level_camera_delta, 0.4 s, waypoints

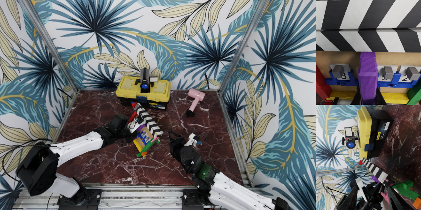R 75 687 345, -39 24 89, 9 97 -23, 44. L -105 777 420, 51 72 48, 59 11 -80, 16. Camera 898, 1 79 62, 100 -2 0

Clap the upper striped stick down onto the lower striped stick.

R508517499494503491499 L502499498498500499484
